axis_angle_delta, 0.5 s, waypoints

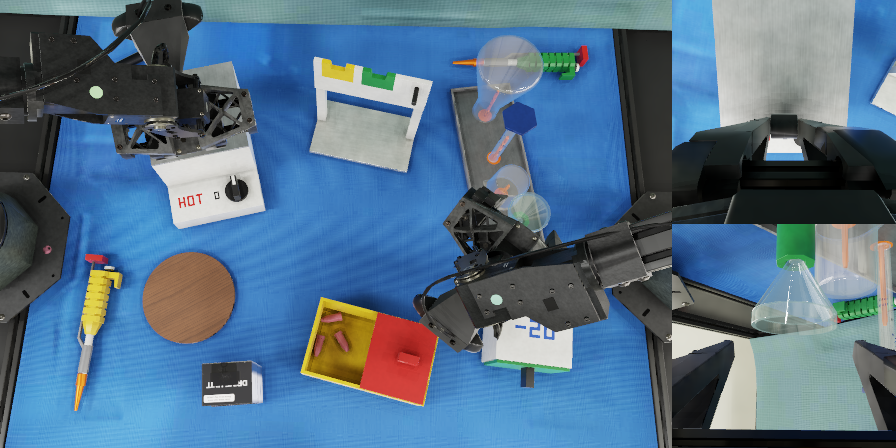R 28 -224 119, 55 -44 -71, 62 79 -1, 65. L 121 180 134, 26 6 -96, 25 -97 1, 22. Camera -180 4 819, 27 0 -96, 3 -100 1

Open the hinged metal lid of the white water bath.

right position: 0.0 0.0 0.0; gripper: 6.6
left position: 1.5 0.4 3.8; rotation: -0.26 0.97 0.00 3.2; gripper: 1.1
